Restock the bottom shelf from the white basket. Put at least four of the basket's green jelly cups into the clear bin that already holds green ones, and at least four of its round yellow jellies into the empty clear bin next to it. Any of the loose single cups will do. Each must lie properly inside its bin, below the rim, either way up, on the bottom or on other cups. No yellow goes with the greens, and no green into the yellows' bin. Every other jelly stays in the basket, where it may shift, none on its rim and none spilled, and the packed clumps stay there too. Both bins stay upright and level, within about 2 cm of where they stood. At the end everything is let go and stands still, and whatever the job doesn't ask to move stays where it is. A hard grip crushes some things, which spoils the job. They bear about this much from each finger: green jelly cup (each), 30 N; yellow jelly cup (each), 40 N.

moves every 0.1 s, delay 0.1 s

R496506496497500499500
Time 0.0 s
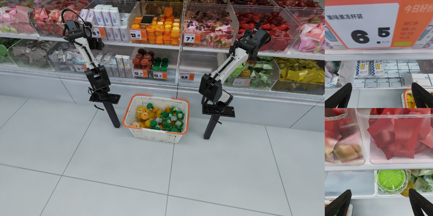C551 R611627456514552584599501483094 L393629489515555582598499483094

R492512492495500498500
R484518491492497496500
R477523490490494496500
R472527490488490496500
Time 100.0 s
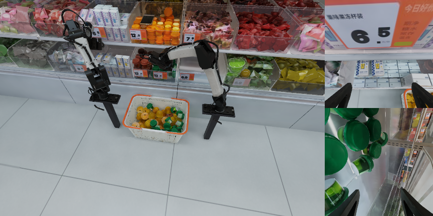C551 R517667495533547582514412545067 L392629489515555582598499483094

R496472460490492504500
R492464457491493509500
R486463453491494513500
R480462452491494516500
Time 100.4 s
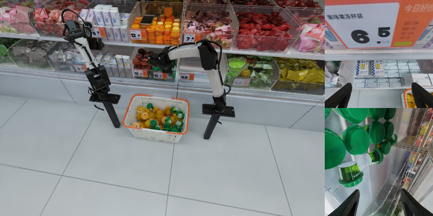C551 R514665481525558578508419558067 L392629489515555582598499483094

R480478458491497515500
R482495463491499512500
R484504469491500510500
R481513471492500509500
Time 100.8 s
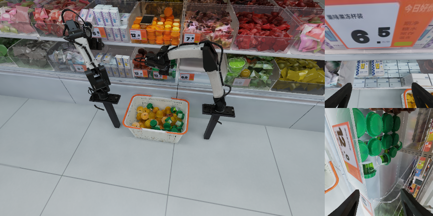C551 R507662469515566573514425565067 L392629489515555582598499483094

R478521473492500509500
R476528473492500509500
R479523478493500508500
R478526478493500509500
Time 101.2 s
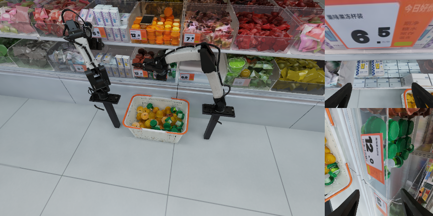C551 R502669462512572568518431570067 L392629489515555582598499483094

R477529477492501509500
R475535475491501509500
R478529477492500508500
R479530478492500508507
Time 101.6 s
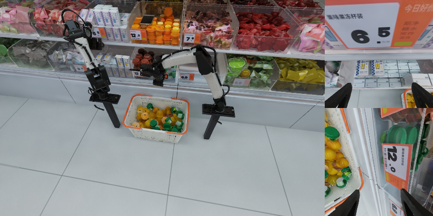C551 R496679457508577563523437574067 L392629489515555582598499483094

R478531479492500509507
R476537479491501509500
R480529482493500507500
R479530482493500508500
